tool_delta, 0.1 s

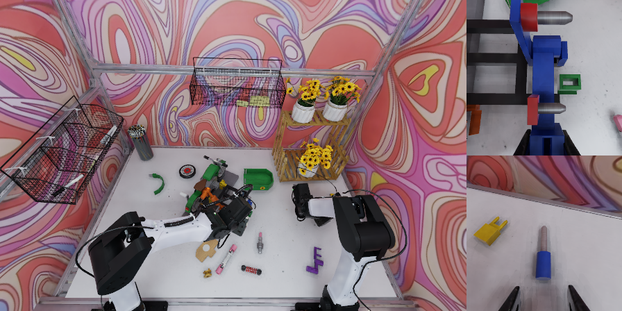R 430 789 438, 83 50 25, 29 1 -96, 40. L 36 746 383, 29 79 54, 88 1 -47, 24. Camera 818, 2 72 70, 100 -2 0

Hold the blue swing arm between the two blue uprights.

R500500500500500500501 L497500506500501500476
